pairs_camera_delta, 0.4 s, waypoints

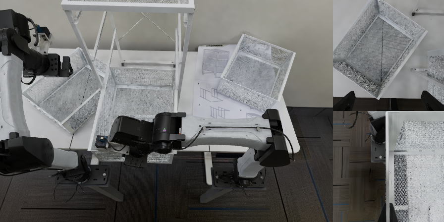R -127 139 633, -52 39 76, 4 -88 48, 4. L -372 -134 674, -1 4 100, 100 -1 2, 95. Camera 828, 2 -50 -87

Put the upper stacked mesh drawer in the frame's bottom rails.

R: position x=+12 y=-135 z=+81 rotation rx=-0.8 ry=+0.2 rz=-1.6 grip=-4 | L: position x=+0 y=+0 z=+0
